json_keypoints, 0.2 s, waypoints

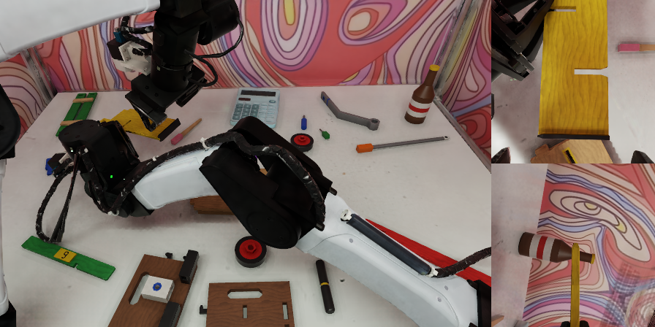R 410 245 110, 97 22 -7, 2 21 98, 5. L 350 117 181, 29 31 -91, 84 -54 9, 77. Camera -127 -34 495, 74 2 -68, 0 -100 -3
{"right": {"points": [293.0, 219.3, 117.6, 409.6, 242.9, 97.5, 410.1, 248.0, 121.6]}, "left": {"points": [315.0, 80.2, 289.9, 390.8, 90.9, 185.5, 309.3, 143.1, 176.9]}}

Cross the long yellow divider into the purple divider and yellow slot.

{"right": {"points": [293.1, 219.3, 117.8, 409.7, 243.5, 100.1, 410.1, 247.5, 119.6]}, "left": {"points": [310.2, 90.5, 313.3, 393.6, 100.7, 214.5, 311.1, 151.4, 198.8]}}
